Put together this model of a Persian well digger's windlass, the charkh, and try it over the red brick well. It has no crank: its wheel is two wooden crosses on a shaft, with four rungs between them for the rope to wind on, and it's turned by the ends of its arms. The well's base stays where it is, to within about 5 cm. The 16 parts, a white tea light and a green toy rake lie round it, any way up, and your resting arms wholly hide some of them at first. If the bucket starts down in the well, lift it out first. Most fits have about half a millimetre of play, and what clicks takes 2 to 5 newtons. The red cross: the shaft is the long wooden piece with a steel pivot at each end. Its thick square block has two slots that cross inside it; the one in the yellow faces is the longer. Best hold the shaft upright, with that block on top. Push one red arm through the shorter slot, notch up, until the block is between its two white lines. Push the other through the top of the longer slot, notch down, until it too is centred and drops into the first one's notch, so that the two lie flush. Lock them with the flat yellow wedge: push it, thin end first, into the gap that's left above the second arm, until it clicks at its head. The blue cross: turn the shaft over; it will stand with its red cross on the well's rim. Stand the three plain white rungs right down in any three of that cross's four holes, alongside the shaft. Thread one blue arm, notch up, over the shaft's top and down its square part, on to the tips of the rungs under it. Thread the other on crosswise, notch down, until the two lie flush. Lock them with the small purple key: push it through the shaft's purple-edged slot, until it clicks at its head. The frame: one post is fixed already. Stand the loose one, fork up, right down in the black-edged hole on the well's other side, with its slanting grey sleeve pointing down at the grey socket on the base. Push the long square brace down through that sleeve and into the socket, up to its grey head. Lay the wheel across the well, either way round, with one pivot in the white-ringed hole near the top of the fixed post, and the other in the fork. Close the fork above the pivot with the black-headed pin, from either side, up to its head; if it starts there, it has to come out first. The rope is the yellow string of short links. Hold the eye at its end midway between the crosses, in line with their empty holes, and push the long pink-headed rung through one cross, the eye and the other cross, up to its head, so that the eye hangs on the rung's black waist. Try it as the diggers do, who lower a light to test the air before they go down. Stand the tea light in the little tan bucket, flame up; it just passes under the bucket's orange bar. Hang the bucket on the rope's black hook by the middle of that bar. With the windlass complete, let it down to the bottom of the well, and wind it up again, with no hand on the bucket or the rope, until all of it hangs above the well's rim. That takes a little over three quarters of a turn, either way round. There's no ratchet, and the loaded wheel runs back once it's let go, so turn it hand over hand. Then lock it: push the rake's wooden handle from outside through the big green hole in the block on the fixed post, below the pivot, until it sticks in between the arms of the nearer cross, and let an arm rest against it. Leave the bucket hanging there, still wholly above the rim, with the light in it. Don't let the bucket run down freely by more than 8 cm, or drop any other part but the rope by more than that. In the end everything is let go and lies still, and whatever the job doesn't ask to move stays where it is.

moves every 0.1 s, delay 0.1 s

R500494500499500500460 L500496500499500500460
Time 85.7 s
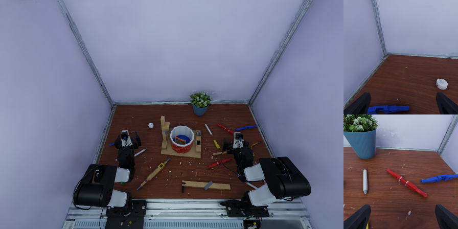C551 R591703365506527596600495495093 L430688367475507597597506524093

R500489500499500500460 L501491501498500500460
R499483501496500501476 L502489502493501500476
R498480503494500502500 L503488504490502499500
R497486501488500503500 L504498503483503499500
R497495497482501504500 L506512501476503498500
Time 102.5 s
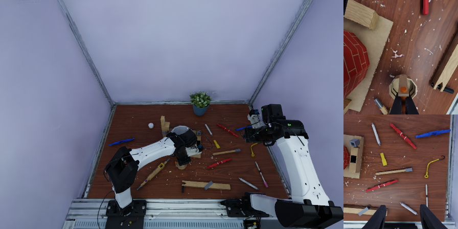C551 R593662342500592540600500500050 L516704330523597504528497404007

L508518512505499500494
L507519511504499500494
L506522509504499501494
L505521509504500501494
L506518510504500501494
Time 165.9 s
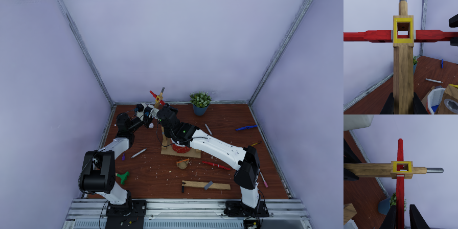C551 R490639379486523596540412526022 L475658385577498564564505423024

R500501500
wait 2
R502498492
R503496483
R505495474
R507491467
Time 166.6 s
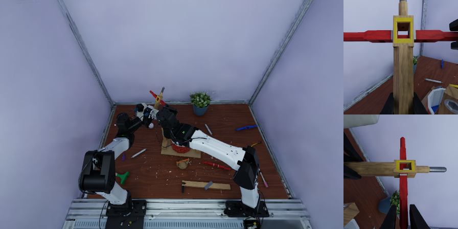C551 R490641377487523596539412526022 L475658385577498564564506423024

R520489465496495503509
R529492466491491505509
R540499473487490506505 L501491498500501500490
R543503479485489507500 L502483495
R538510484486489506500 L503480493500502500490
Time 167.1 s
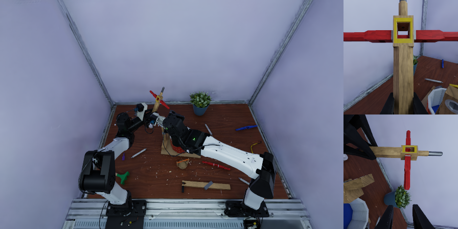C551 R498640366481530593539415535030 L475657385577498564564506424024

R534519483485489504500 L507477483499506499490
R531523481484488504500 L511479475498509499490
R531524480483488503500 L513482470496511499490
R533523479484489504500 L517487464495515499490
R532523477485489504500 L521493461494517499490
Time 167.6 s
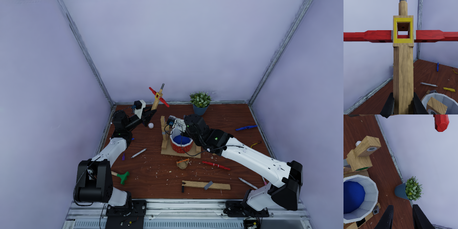C551 R514648362472545585539425553030 L476647379579496561561506421024

R532526475484489503500 L523498458493519499490
R521519479488491503500 L519503466493515500490
R520520479488492502500 L518509465492515500490
R522524478488492502500 L519515463491516500490
R529529476486492502500 L521519459490518499490
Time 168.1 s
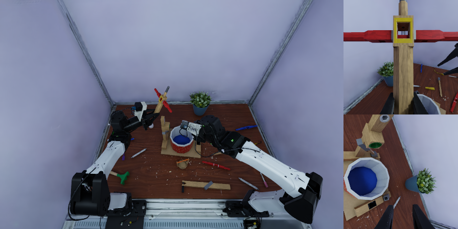C551 R526656357466557575537435566030 L482641367588496547547505412024

R524521479489493502500 L517518466491515499490
R521520477489491501500 L516517465492515499490
R521523476489491501500 L516516462493516499490
R527529473487491500500 L518516455494518499490
R520522476490492500500 L515513463496515500490
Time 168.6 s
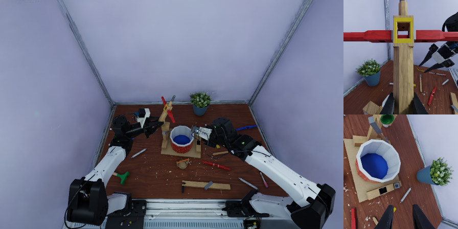C551 R538665353464566566536445575030 L488644355595497532532497405024

R517522475490491501500 L513512465497514500490
R519525474489491501500 L511513466497514500490
R526531472487491501500 L512516462496515499490
R518523475490491501500 L510515469496512500490
R515523474490490502500 L508512474497510500490
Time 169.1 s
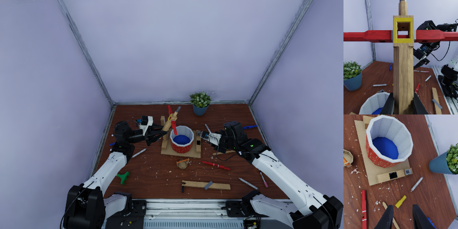C551 R550675347463574556535455582030 L492646342599496516516495401024

R516525473489490502500 L506511478498508500490
R522531470487491502500 L506513478497508500490
R515524474490492502500 L505513482497507500490
R513524472490491504500 L503511488497505501490
R515525472490490505500 L502510492498503501490
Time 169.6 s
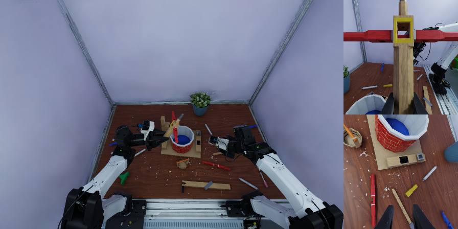C551 R559684342461580546533466588030 L494647336600495509509495400024

R521530469488491505500 L502510494497503501490
R511522473491491505500 L502511494497503501490
R508521472491490507500 L502512495497502501490
R511523472491490509500 L501511496497502501490
R515527472489492509500 L501507497
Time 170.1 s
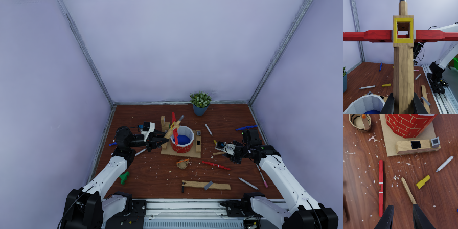C551 R569693336458583537533476591030 L495648335600496507507494400024

R514530470489491512500 L500503499
R512529469490491515500 L500502500
R509524471492492516500 L500502500
R504521475495492517500
R498516479499492517500
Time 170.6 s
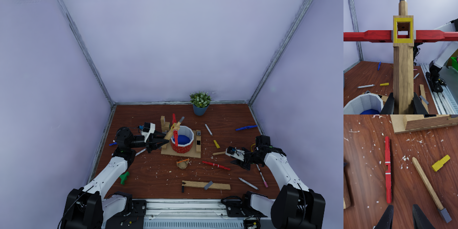C551 R581705331451583526535491593030 L495649334600496506506493400024

R496515481500493517500
R494511483500495516500
R492506487501495514500
R489503489502496512500
R487502490502497510500
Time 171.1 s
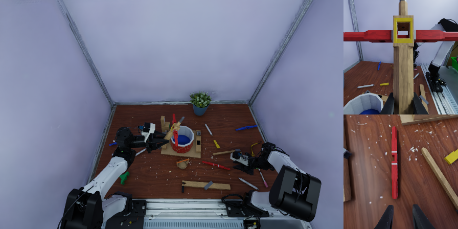C551 R585713327441578522533498594030 L495649334600496506506493400024

R486503491501498510500
R487504492500499510500
R487504492500499510500
R487504492500499509500
R487500492500499508500
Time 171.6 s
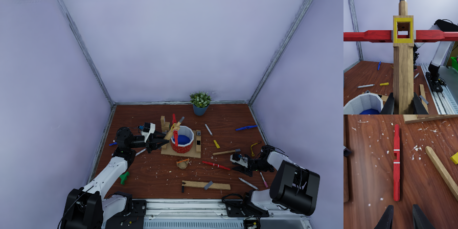C551 R584717326438576522532499595030 L495649334600496506506493400024

R488497493500500508500
R488495493500500508500
R488495492500500508500
R488495491499500508500
R488495491499500508500
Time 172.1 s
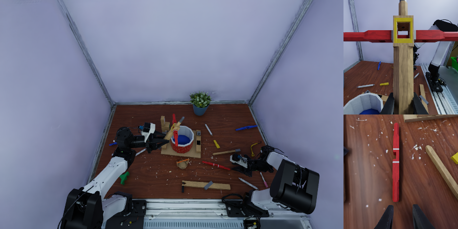C551 R584718326438575523532498595030 L495649334600496506506493400024

R489495493499499507500
R492495494499499505500
R495496496499500503500
R497498497
R499499498
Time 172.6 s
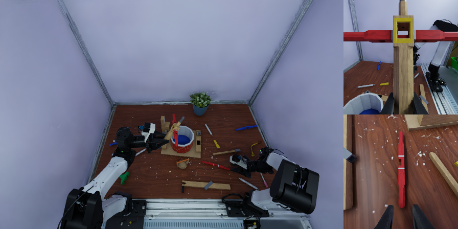C551 R581716325433571522532500595030 L495649334600496506506493400024

hold
hold
hold
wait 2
R498507504501500499500
R496513507
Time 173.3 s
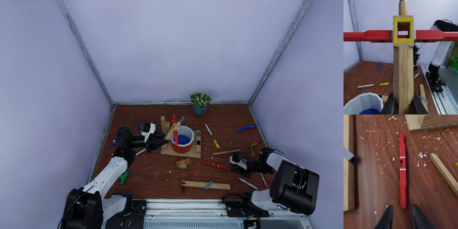C551 R581716324433571522532501595030 L495649334600496506506493400024

R495515509502500499500
R496515511
R496513511
R497511510
R498508508
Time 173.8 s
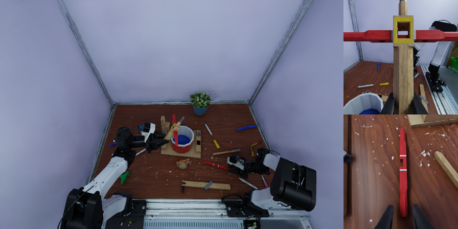C551 R579721325433571522531500595030 L495649334600496506506493400024

R497507506501500500500
R496507504
R494509502500499501500
R495508502
R497506503
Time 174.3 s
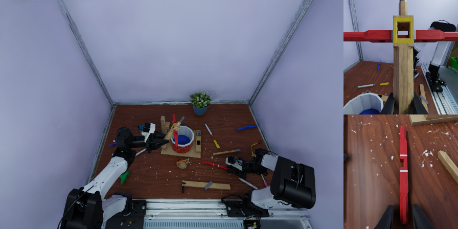C551 R578723325433571521531500595030 L495649334600496506506493400024

R498503505
R499502505
R498502504
R498502503
R499502503
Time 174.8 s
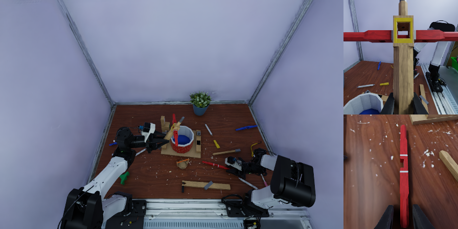C551 R577724325433571522531500595030 L495649334600496506506493400024

R500501502
hold
hold
hold
R500500500499499500470
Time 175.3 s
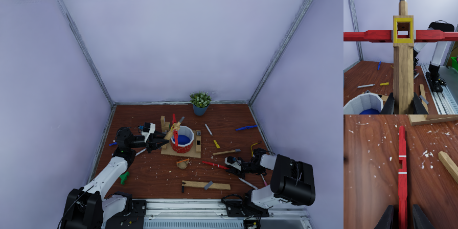C551 R577724326433571522531500595030 L495649334600496506506493400024

R500500500499500500470
R501500500500500499489
R501500500500500499490
R502500501500500499490
R502500501500500499490
R501490498
R500481496498500500490
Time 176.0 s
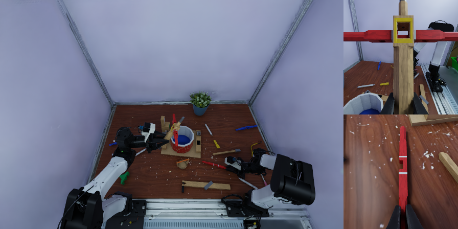C551 R577724326432570522531501595011 L495649334600496506506493400024

R500474498499500500490
R501472500500500500490
R500482497
R499490495
R498496495
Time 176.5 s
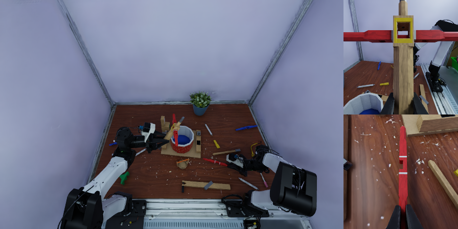C551 R577717327433571523531498595011 L495649334600496506506493400024

R499497497
R500497499
R500497499
R500497500
R501498500
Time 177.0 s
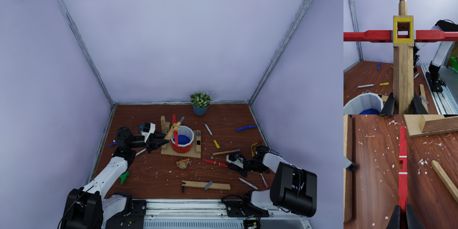C551 R577716326432571521531501595011 L495649334600496506506493400024

hold
hold
hold
hold
R498489502503500500490
R495478504505501500490
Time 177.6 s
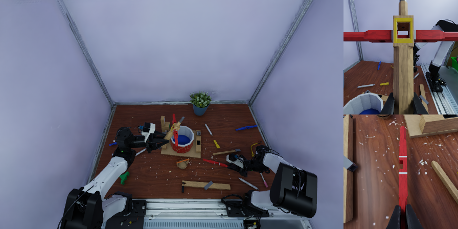C551 R577716326432571521531501595011 L495649334600496506506493400024

R488467508511502499490
R480463509515503501490
R474466509517503503490
R473473509517503506490
R474479510516503508490
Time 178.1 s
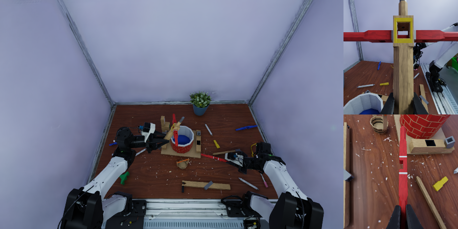C551 R572703328436568536529479593011 L495649334600496506506493400024

R476480513517502508490
R478478515518502508490
R478477516519501508490
R480476517519501508490
R481475517520501508490
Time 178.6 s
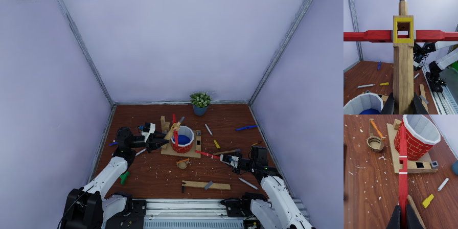C551 R562696330432555548530461587011 L495649334600496506506493400024

R484474518521501507490
R486473519521502506490
R487471519522502506490
R488470519523502506490
R489469517523503506490
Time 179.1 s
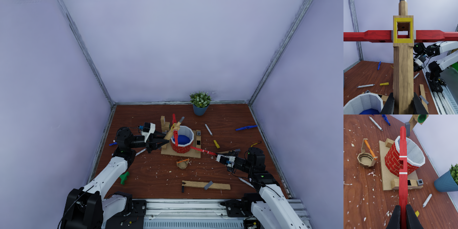C551 R555688333427539557531445578011 L495649334600496506506493400024

R490466517524503506490
R491463516525504506490
R493462515525504507490
R493461513525504507490
R494460511526504507490
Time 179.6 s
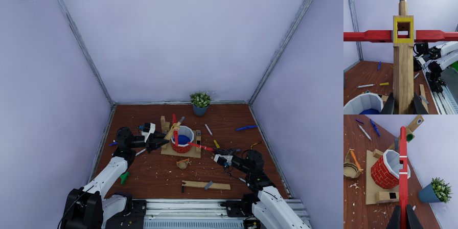C551 R550680336426522563533430563011 L495649334600496506506493400024

R495460509526504507490
R496460508525505508490
R497458507525506508490
R497456505526506508490
R498455503526506508490
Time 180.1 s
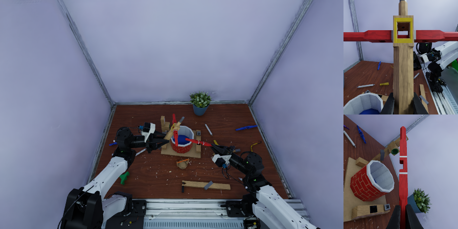C551 R547670338425503566536418545011 L495649334600496506506493400024

R499455502527507508490
R499453501527508508490
R499452500528510508490
R496454499524509508490
R494456498521508508490
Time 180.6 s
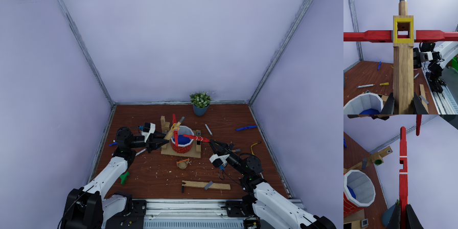C551 R542659338427485567541412524011 L495649334600496506506493400024

R499463499516507507490
R504467501513507507490
R508471501511506507490
R507475500509504506490
R506477499508503506490
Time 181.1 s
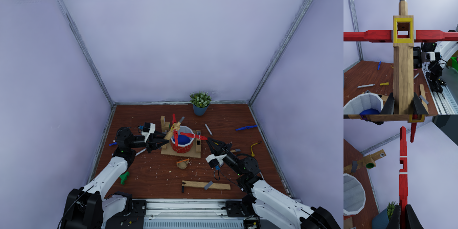C551 R540656338429479568542410516011 L495649334600496506506493400024

R506478499507503506490
R505480499507503505490
R504484498506502504490
R502489498504501503490
R501493498503500502490
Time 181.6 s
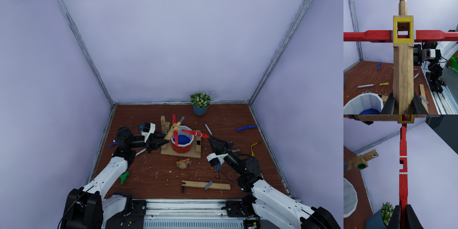C551 R541651338432473569545411510011 L495649334600496506506493400024

R500497499
hold
R499502500
R499504501
R499503501
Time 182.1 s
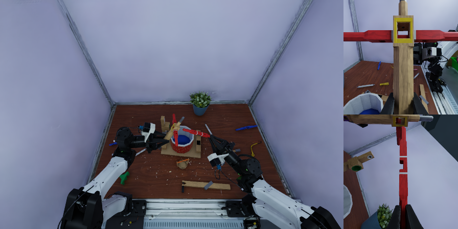C551 R541649338433469568547412507011 L495649334600496506506493400024

R499503500
R500502500
hold
R500502500
hold
R500502500
R497500501
R494498502498500499490
R493497503
R492496503
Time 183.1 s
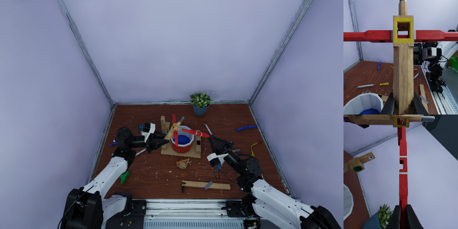C551 R540649338432470567547412508011 L495649334600496506506493400024

R493498503
R493500503499502499490
R496501503
R499501504
R501500504
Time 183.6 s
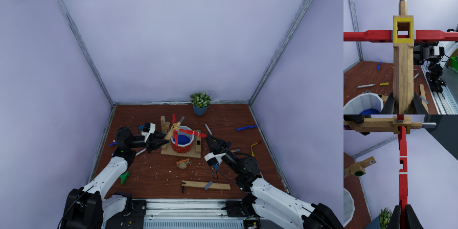C551 R537648337431471566546412510011 L495649334600496506506493400024

R501500503
R501500503
R501500503
R500500502
hold
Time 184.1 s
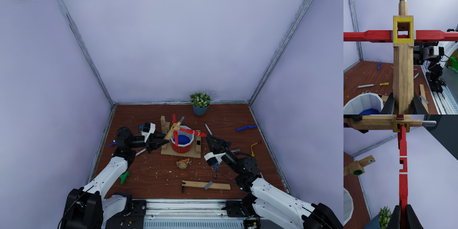C551 R537648338432471567546412509011 L495649334600496506506493400024

hold
hold
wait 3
R499499500
R498499500
R498498500
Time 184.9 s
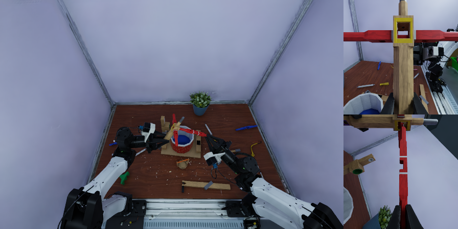C551 R537648338433471568546412508011 L495649334600496506506493400024

R498498501
R497499501
R495500500499499499490
R498497499500499500490
R502493500
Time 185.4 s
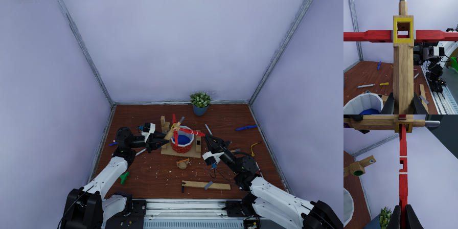C551 R536648339432472568546411509011 L495649334600496506506493400024

R503495500501501501490
R503496500
R501497499
R499496500
R498495500
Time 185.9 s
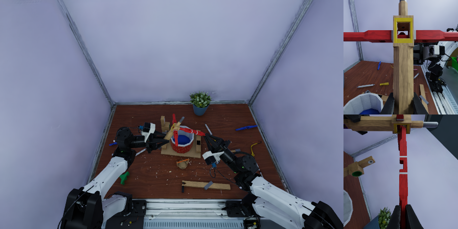C551 R536647339432472568546412509011 L495649334600496506506493400024

R497495501501502500490
R495495501
R493495501
R494495501
R494496500500501501490
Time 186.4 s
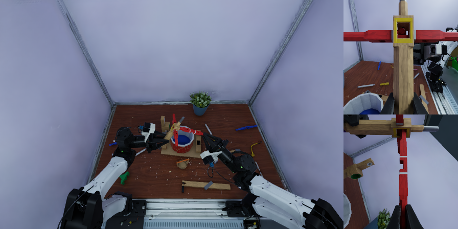C551 R533645338432472568546411508011 L495649334600496506506493400024

R495496500
R494496499500500501490
R494496500
R497497500
hold
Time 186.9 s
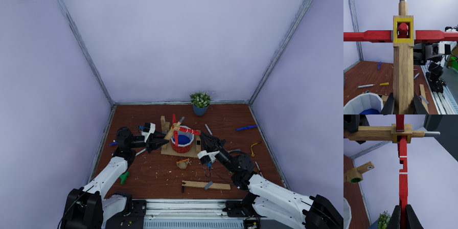C551 R530644338432471568546412509011 L495649334600496506506493400024

hold
hold
hold
R501499499501499500509
hold
hold
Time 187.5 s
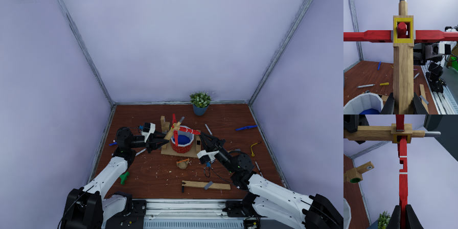C551 R530644338432472568546412509011 L495649334600496506506493400024

hold
R499499498
hold
hold
hold
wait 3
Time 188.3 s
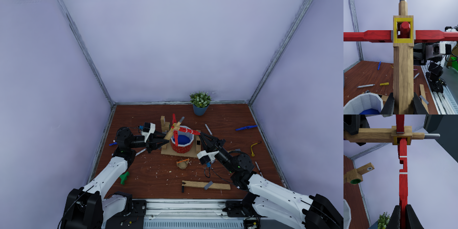C551 R529644338432471567546412509011 L495649334600496506506493400024

R496495497501500501500 L501503499498501500490
R491489494502499501500 L502506498496502501490
R488488495 L502506498497502501490
R486486496 L501505499497501501490
R486487498 L501505500497500501490
R485487498 L500505501497500501490
R486487499 L500505501497500500490
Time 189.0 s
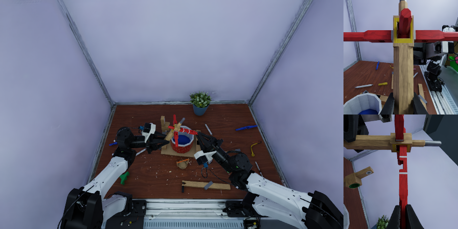C551 R526641337432471567546411508011 L495649333600497504504493400024

R486487498 L500504502497499500490
R486487498 L500504501
R485486497 L500504500
R484486497 L500504500
R484486497 L500503500
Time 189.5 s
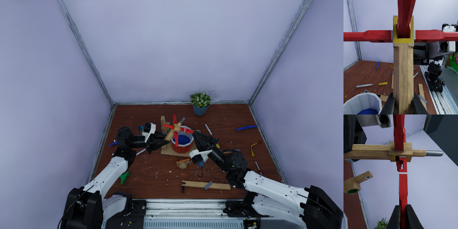C551 R521639337432471567546411508011 L495650333600497505505492400024

R487485497 L500502500
R490486497
R492486497501499503500
R491485497501499503500
R491486497501499503500 L500499501
